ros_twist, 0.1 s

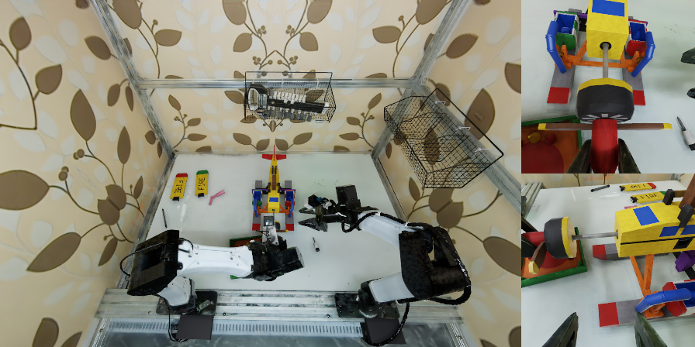R 274 -104 129, 15 89 -43, 99 -17 -1, 46. L 192 7 129, 78 -11 -62, -2 -99 15, 20. Camera -124 31 871, 64 3 -77, 2 -100 -2

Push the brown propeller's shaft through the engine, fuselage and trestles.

right_twist: {linear: {x: 0.000, y: 0.000, z: 0.000}, angular: {x: 0.00, y: 0.00, z: 0.00}}
right_gripper: {position: 0.047}
left_twist: {linear: {x: 0.031, y: 0.000, z: 0.001}, angular: {x: 0.00, y: 0.00, z: 0.00}}
left_gripper: {position: 0.000}
